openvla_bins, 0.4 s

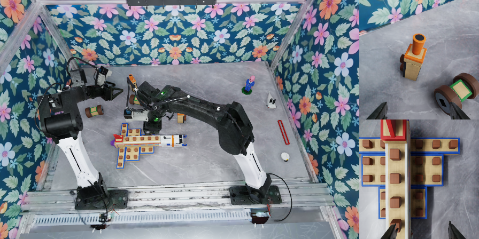R -137 33 858, -42 48 77, -4 -86 51, 56. L -312 -157 1001, 66 -25 71, 71 50 -49, 64. Camera 877, 1 -51 -86

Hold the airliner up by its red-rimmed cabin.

109 163 141 121 126 126 147 122 152 105 100 109 112 170
